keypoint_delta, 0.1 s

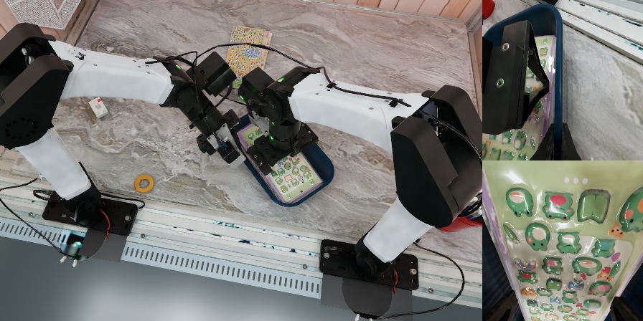R 91 672 321, 7 100 2, 83 -7 56, 91. L 1 663 322, 59 71 -38, -77 37 -52, 8. Camera 725, 0 91 42, 100 0 0

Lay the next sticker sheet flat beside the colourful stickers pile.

R496508499497501498505499503 L500504505507503516495508510
